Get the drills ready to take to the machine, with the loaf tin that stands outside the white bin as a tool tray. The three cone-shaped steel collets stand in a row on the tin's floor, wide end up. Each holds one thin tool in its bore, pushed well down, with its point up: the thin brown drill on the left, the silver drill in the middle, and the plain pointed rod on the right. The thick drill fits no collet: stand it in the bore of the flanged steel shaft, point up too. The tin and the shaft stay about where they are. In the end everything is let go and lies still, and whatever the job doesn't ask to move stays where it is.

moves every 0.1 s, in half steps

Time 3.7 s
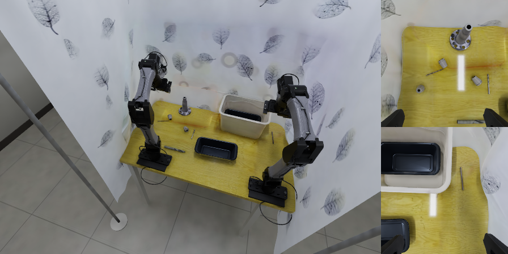C548 R609677434514589544596500471092 L456678486516589543595497470092

L504508500504494500500
L511516498508488498500
L523534495516474495500
L530536496526464493500
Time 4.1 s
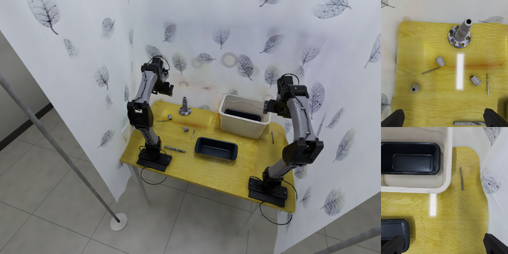C548 R609677434514589544596500471092 L460685484515590542596497473092

L531538497534454491491
L529536505539446490491
L528536511539442488484
L529538513540438485488
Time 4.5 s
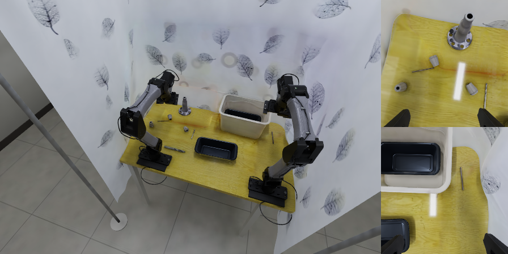C548 R609677434514589544596500471092 L467697479508585552599498489076

L512514519535448485494
L511514514534452486487
L517516508534454483487
L522526498529462487493
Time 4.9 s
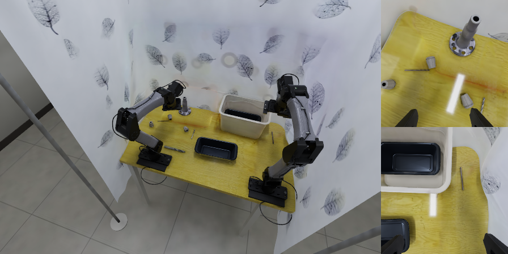C548 R609677434514589544596500471092 L472705477501579561600495504061

L525534494527462486488
L524532497528460485488
L522534498527462486494
L527542495525464487500
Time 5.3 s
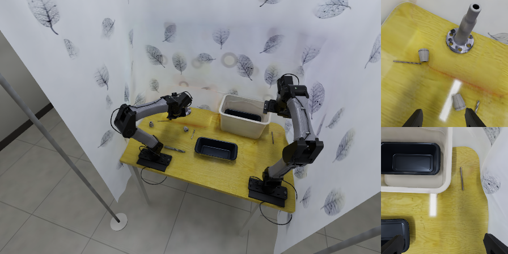C548 R609677434514589544596500471092 L478713474497575566598491515050

L527546495524462490500
L523540495523466491500
L522542494524464490500
L520546490524464490500
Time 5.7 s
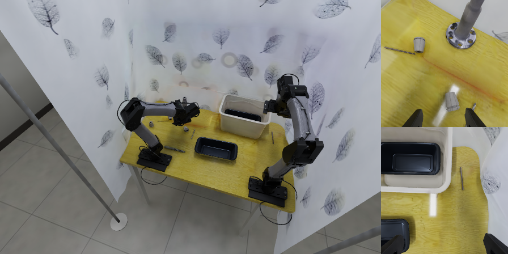C548 R609677434514589544596500471092 L485723471491572569596488525050

L516540492523468491500
L514540492521470492500
L512534493522470494500
L511534491521474496500
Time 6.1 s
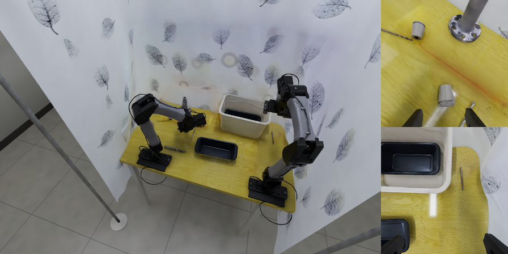C548 R609677434514589544596500471092 L489732467484569571592485535050

L506520494518478496500
L506506501517482497500
L507500503516488499500
L509502504515492505500
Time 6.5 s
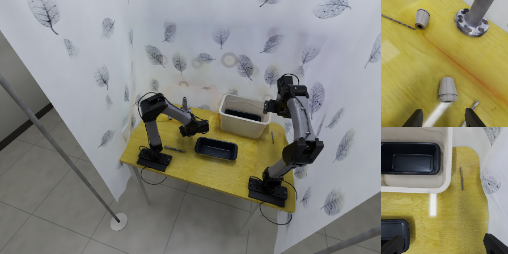C548 R609677434514589544596500471092 L491737465480567572590483541050

L511498503513494506500
L510494505513494506500
L510492505513496506500
L505492504511496507500
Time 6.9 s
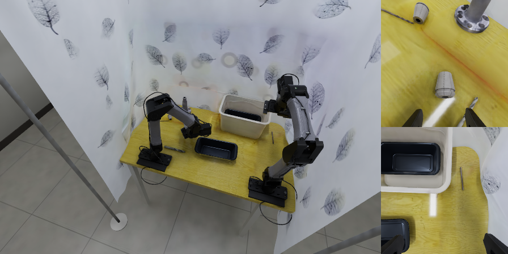C548 R609677434514589544596500471092 L493740464478566572589483543050

L504494502511498510500
L500490504511498510500
L499486506511498510500
L495482508510498508500
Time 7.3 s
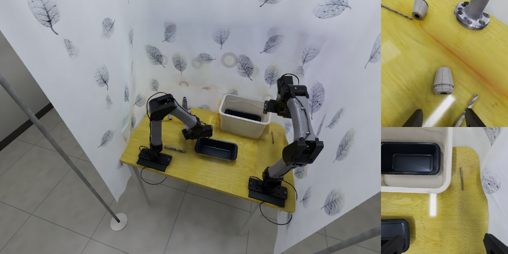C548 R609677434514589544596500471092 L494742464478565572588482543050

L494480509510500508500
L491480508509500511500
L491482508509500511500
L491484505508500509500
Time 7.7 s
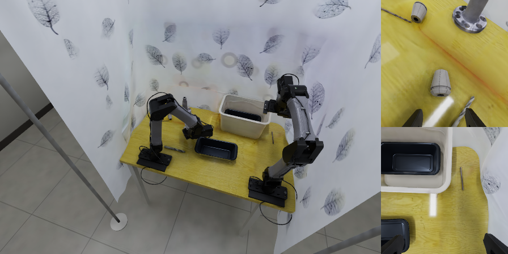C548 R609677434514589544596500471092 L495740465477563574588481543050

L489490502505500509500
L488494500502500508500
L493498500
hold
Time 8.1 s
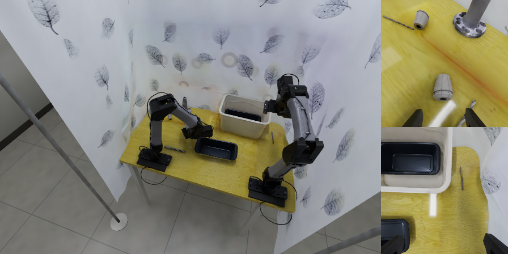C548 R609677434514589544596500471092 L493739465475561575589484543050

hold
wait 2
L502510508
L501520516
L499528522
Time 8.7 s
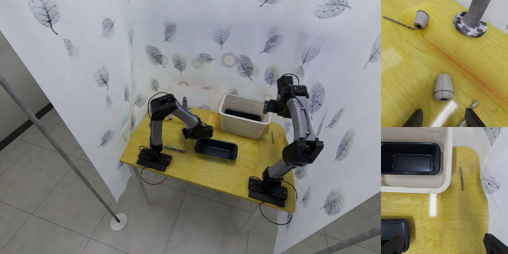C548 R609677434514589544596500471092 L493740465474561575589485543050

L500534526
L498528520
L494530518
L496528517
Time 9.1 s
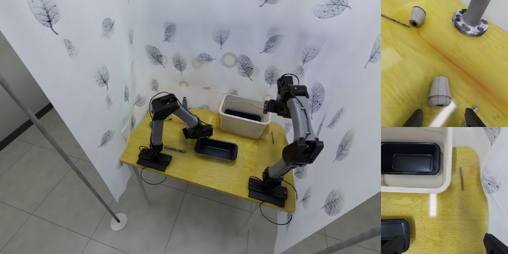C548 R609677434514589544596500471092 L494743468475561575589484543050

L492530517
L492524514
L493522511
L491522512
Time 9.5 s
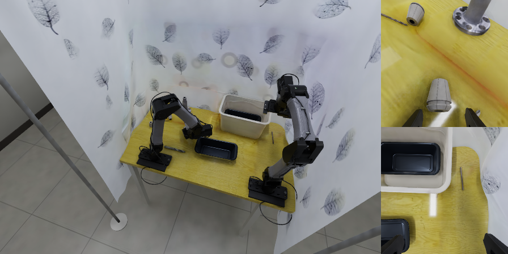C548 R609677434514589544596500471092 L494745470475561575589484543050

L487526513
L485526514
L490520511
L494514509
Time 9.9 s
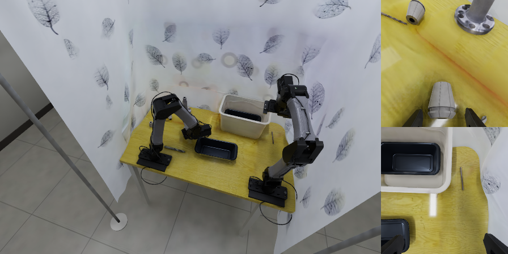C548 R609677434514589544596500471092 L492747471475561575589484543050

L494512506
L493512504
L491512505
L490512504
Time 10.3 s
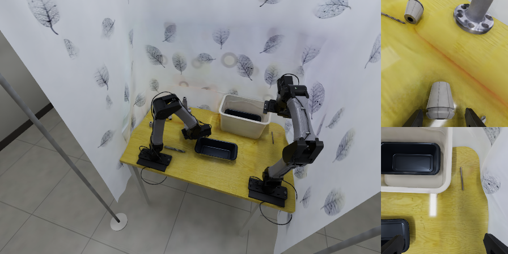C548 R609677434514589544596500471092 L492748471475561575589484543050

L493508504
L499504503
hold
hold
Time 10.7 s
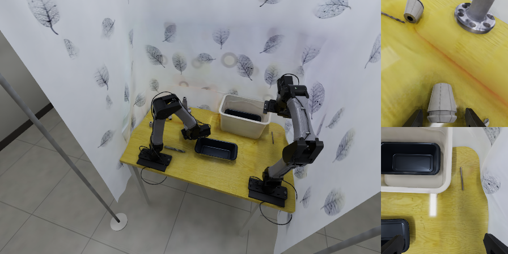C548 R609677434514589544596500471092 L492748471476561575589484542050

hold
hold
hold
L497500499500498500460
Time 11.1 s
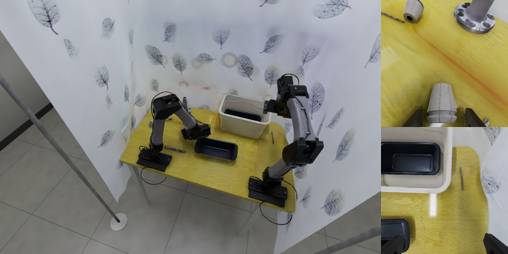C548 R609677434514589544596500471092 L492748471476561575589484542041

L497500499500498500460
L497500499500498500469
L497500499500498500469
L497500499498498501469
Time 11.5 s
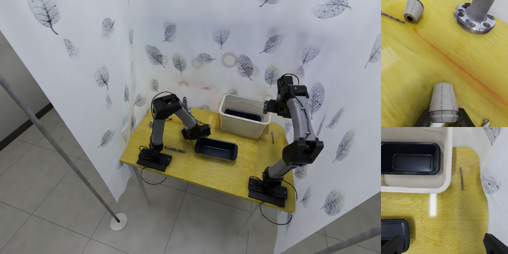C548 R609677434514589544596500471092 L492748472475561575589484542032

hold
hold
hold
hold
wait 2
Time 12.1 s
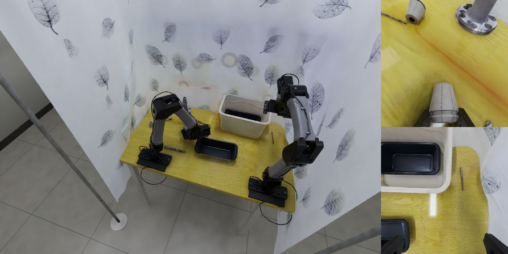C548 R609677434514589544596500471092 L491748472475561575589484543032

hold
L504500500
L506500499
L505492497
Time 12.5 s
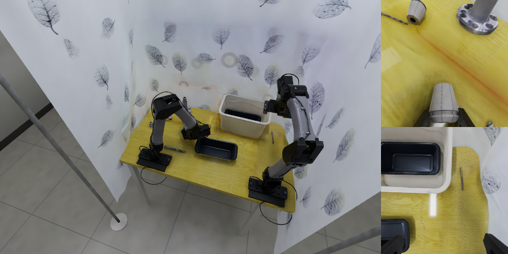C548 R609677434514589544596500471092 L491748471474561575589485543032

L506486494499502498490
L504464483491504501490
L505444474483506503490
L520420457472508501490
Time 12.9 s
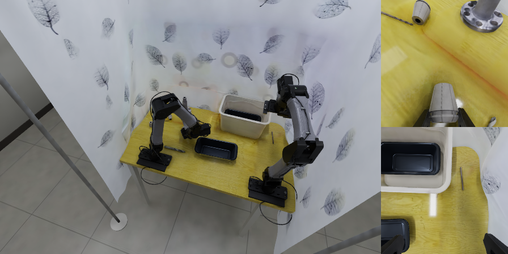C548 R609677434514589544596500471092 L491745469472565570589491544032

L534404444464512499490
L547404431458516497490
L544410423452518499490
L551418422451518497490
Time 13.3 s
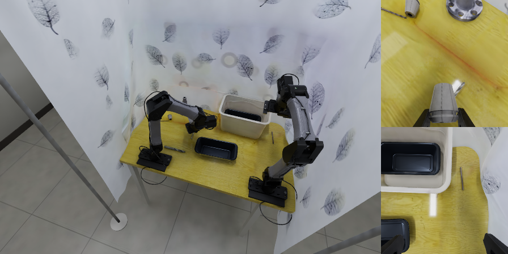C548 R609677434514589544596500471092 L501731462479579558591494541032

L560422423449520494490
L563440423451522493490
L563458423452524494490
L540486435461520501490
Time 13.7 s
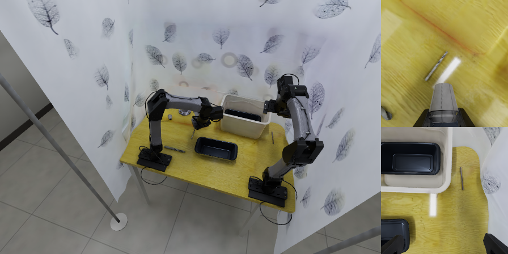C548 R609677434514589544596500471092 L512721453489590541593496536032

L542494434461520501490
L551492431457522498490
L545488444466518495490
L554486439463520493490
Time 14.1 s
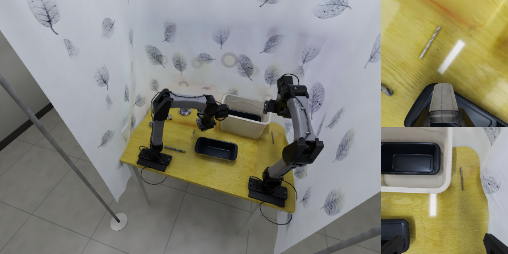C548 R609677434514589544596500471092 L519720446491596525595501531032

L554486431458522493490
L549488442466520495490
L556488438464520492490
L559488431460522489490
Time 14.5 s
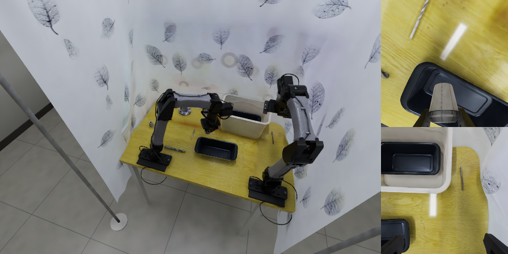C548 R609677434514589544596500471092 L526719440494599510597503525032

L553486441466518490490
L561496439464520487490
L564504432461522486490
L561506439466520486490
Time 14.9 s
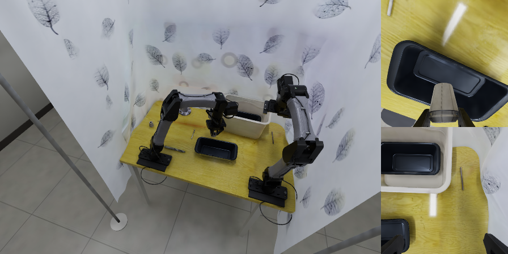C548 R609677434514589544596500471092 L534720434498600495598503519032

L565516434463520485490
L570522431461522482490
L569520436462520481490
L576528437463522478490
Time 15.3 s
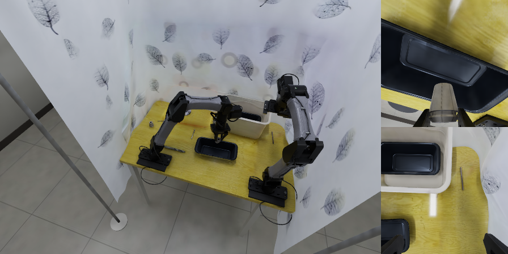C548 R609677434514589544596500471092 L540725428497598480599506514032

L583534437463522474490
L589534438465522470490
L568540451471516476490
L552538463478512480490
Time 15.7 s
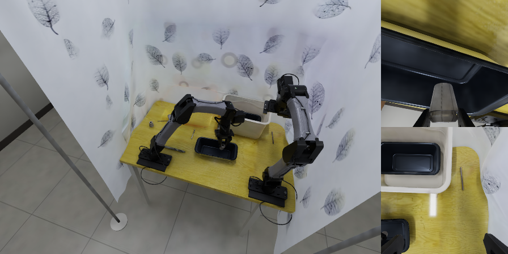C548 R609677434514589544596500471092 L547733423498595468600504508032

L538532474483510484490
L527534476485508488490
L520534478488508491490
L517526478488508491490
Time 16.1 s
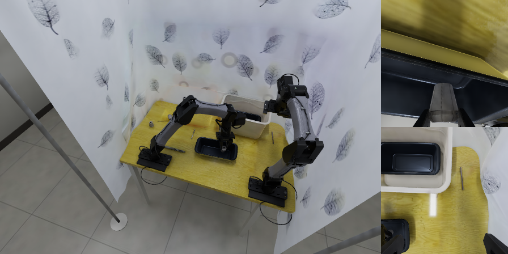C548 R609677434514589544596500471092 L549738422499594466600504507032

L517524478489506490490
L517522478491506489490
L517524478491506489490
L517518478491506489490
